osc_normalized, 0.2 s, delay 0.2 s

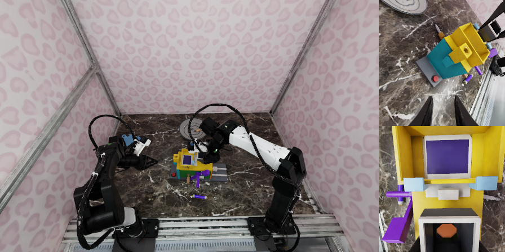R 267 -20 162, 2 28 -96, 100 -8 0, 40. L 252 233 166, 24 -79 -57, -58 -59 56, 29. Camera -140 64 874, 66 -1 -75, -2 -100 0

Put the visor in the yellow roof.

[0.006, 0.003, -0.027, 0.014, -0.005, -0.003, 1.00, 0.000, 0.000, 0.000, 0.000, 0.000, 0.000, 0.36]
